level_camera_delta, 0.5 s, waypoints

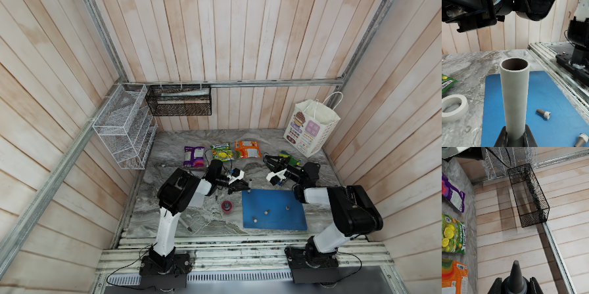R 199 677 492, -83 -9 55, 21 -97 16, 24. L 116 793 413, 97 9 -23, -23 -1 -97, 13. Camera 905, -1 76 64, 100 2 0

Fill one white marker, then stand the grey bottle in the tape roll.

R525534500456518524476 L500499499499500500487
